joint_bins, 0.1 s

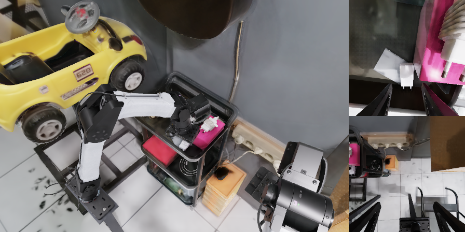R joints 16 77 97 -83 9 15, 278 -221 300, 47 -2 -88, -3 -100 1, 95. L joints -20 110 82 -50 -6 -28, 386 151 62, 22 4 -97, 15 -99 0, 55. Camera -34 -174 862, 46 42 -78, 67 -74 0

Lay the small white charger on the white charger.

128 128 128 128 128 128 255 128 131 125 135 128 127 146
